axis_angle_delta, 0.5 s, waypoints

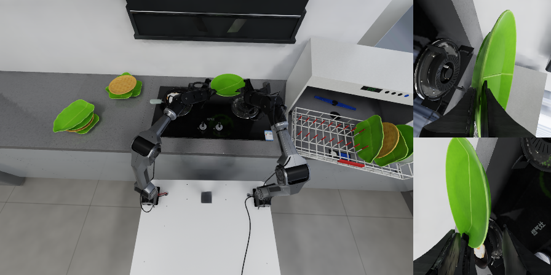R 400 -155 247, 73 35 -59, -53 -26 -81, 40. L 460 -28 200, 62 -67 -41, 33 -24 91, 6. Camera -177 6 865, 48 0 -88, 1 -100 1

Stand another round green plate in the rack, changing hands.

right position: 1.0 -0.1 -1.2; rotation: -0.94 0.32 -0.11 1.8; gripper: 4.0
left position: 0.0 0.0 -0.1; rotation: 0.02 -0.70 -0.72 0.1; gripper: 0.0
